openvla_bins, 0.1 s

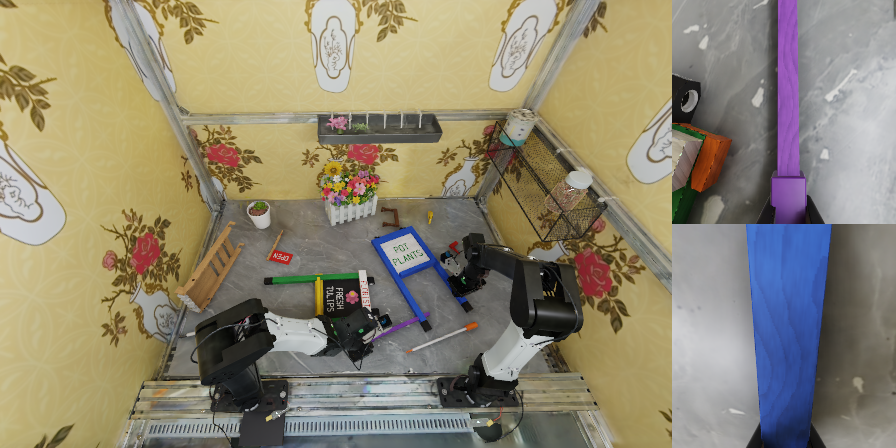R 410 231 941, 0 62 79, 92 -31 24, 20. L 93 351 840, 49 37 79, 37 73 -57, 16. Camera 889, -1 -65 -76

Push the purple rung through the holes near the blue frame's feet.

128 128 128 128 128 128 1 133 126 129 128 127 128 0
